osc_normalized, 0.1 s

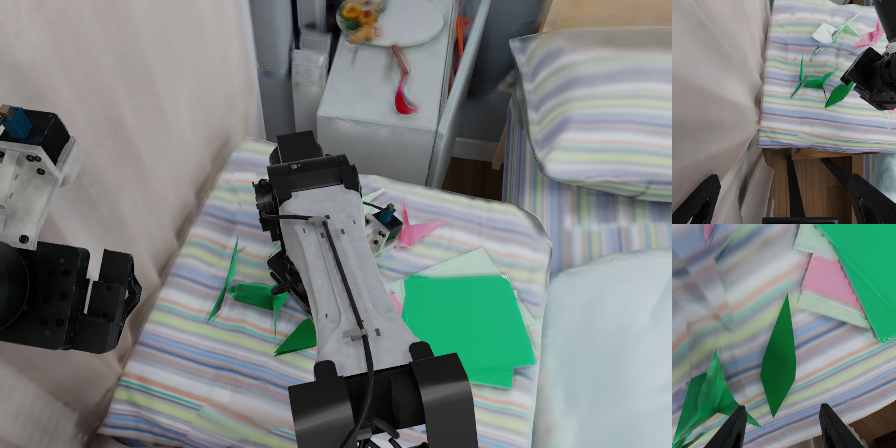R 397 12 70, 5 -2 -100, -63 -78 -2, 55. L 275 183 301, 47 0 -88, -1 -100 0, 95. Camera 103 -55 701, 55 9 -83, 17 -99 0

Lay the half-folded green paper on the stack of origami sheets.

[0.003, 0.004, -0.021, 0.004, 0.009, -0.006, -0.15, 0.000, 0.000, 0.000, 0.000, 0.000, 0.000, -1.00]
